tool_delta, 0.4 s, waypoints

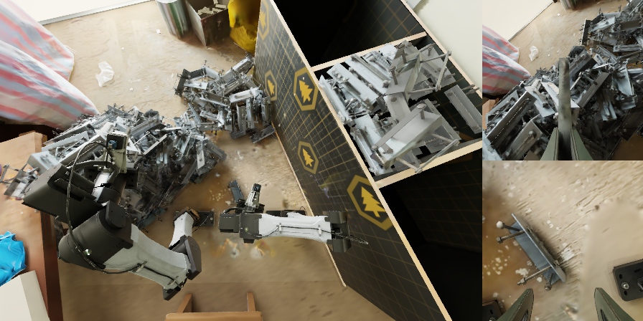R 48 751 3, 7 92 38, 96 3 -27, 61. L -324 441 127, -28 57 77, 88 48 -3, 11. Camera 887, 1 97 26, 100 -1 0

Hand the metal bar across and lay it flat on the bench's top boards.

R461504514517532463501 L451379471549479462489
